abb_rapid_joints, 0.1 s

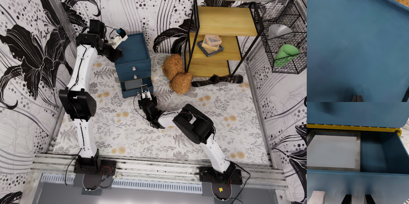R joints 53 135 73 39 35 12, 418 95 35, 91 27 -32, 30 -95 3, 13. L joints -1 125 134 -69 26 33, 520 223 238, 45 -42 -79, -67 -74 1, 0. Camera -87 18 922, 45 3 -89, 6 -100 0
T_ROB_R: MoveAbsJ [53.0,134.8,72.8,39.1,34.7,11.6], vmax, fine, tool0;
T_ROB_R: g_MoveTo 13.0;
T_ROB_L: MoveAbsJ [-0.8,125.1,134.4,-68.7,25.8,32.8], vmax, fine, tool0;
T_ROB_L: g_MoveTo 0.0;

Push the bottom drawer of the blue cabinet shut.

T_ROB_R: MoveAbsJ [50.1,139.8,83.4,34.3,31.4,9.9], vmax, fine, tool0;
T_ROB_R: g_MoveTo 12.5;
T_ROB_L: MoveAbsJ [-0.8,126.8,133.3,-72.4,24.5,32.7], vmax, fine, tool0;
